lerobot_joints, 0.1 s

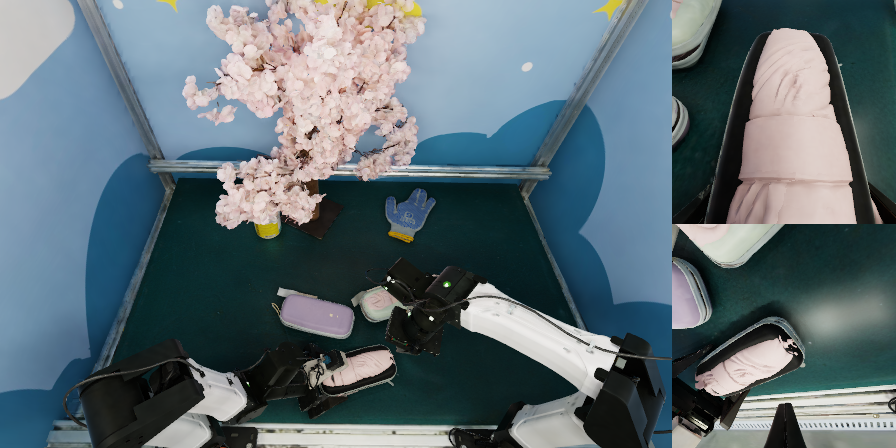R joints 52 83 66 -64 -8 67, 167 -88 123, -2 19 -98, -33 -93 -17, 0. L joints -54 81 6 40 13 11, 136 45 13, 26 -78 -57, -95 -32 0, 91. Camera -113 63 885, 62 -2 -79, 0 -100 2
{"right_j1.pos": 51.8, "right_j2.pos": 83.1, "right_j3.pos": 65.6, "right_j4.pos": -64.4, "right_j5.pos": -8.1, "right_j6.pos": 66.6, "right_grip.pos": 0, "left_j1.pos": -54.1, "left_j2.pos": 81.3, "left_j3.pos": 5.8, "left_j4.pos": 40.5, "left_j5.pos": 13.1, "left_j6.pos": 10.7, "left_grip.pos": 100}

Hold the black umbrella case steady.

{"right_j1.pos": 56.4, "right_j2.pos": 81.0, "right_j3.pos": 65.3, "right_j4.pos": -65.2, "right_j5.pos": -8.5, "right_j6.pos": 86.1, "right_grip.pos": 0, "left_j1.pos": -53.8, "left_j2.pos": 80.8, "left_j3.pos": 5.7, "left_j4.pos": 41.9, "left_j5.pos": 14.2, "left_j6.pos": 10.5, "left_grip.pos": 100}
